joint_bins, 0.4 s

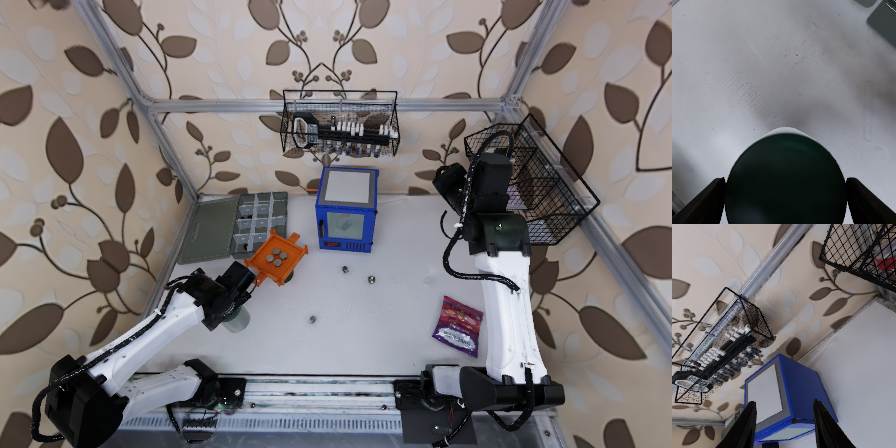R joints 0 76 102 -47 1 47, 378 -306 440, 93 0 -36, -27 -68 -68, 40. L joints -31 64 47 -66 -27 -77, 202 273 114, 33 32 -89, 74 -67 3, 85. Camera -127 -61 895, 63 2 -78, 1 -100 -2

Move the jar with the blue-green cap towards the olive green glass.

128 128 128 128 128 128 108 129 127 127 129 128 129 118
